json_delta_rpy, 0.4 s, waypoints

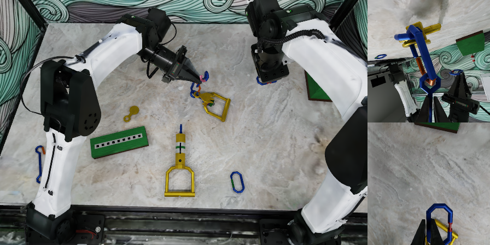R 410 -234 156, 30 -25 -92, -94 -25 -24, 6. L 395 -39 135, -31 -85 -43, 85 -45 27, 6. Camera -2 -18 698, 42 3 -91, 2 -100 -2

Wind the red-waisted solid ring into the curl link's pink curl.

{"right": {"position": {"x": -5.2, "y": 32.7, "z": 54.4}, "rotation": {"roll": -4.0, "pitch": -9.1, "yaw": 13.2}, "grip": 0.00}, "left": {"position": {"x": 0.0, "y": -0.7, "z": 0.9}, "rotation": {"roll": 0.0, "pitch": 1.2, "yaw": 0.6}, "grip": 0.00}}
